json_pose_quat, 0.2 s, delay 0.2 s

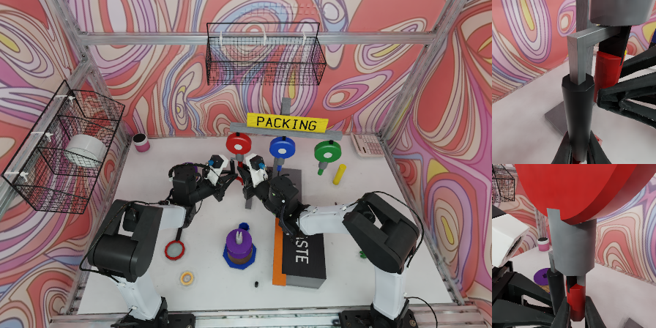R 407 68 204, 80 60 -1, 60 -80 1, 14. L 414 97 160, 59 -78 -19, -79 -61 1, 13. Camera -114 67 872, 63 -1 -78, -2 -100 0
{"right": {"position": [0.407, 0.068, 0.204], "rotation": [0.220, -0.673, -0.228, -0.668], "gripper": 0.014}, "left": {"position": [0.414, 0.097, 0.160], "rotation": [0.287, 0.692, -0.338, 0.569], "gripper": 0.013}}

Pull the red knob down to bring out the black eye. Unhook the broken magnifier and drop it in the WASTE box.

{"right": {"position": [0.406, 0.066, 0.181], "rotation": [0.218, -0.679, -0.230, -0.663], "gripper": 0.000}, "left": {"position": [0.413, 0.100, 0.157], "rotation": [0.286, 0.693, -0.337, 0.570], "gripper": 0.000}}
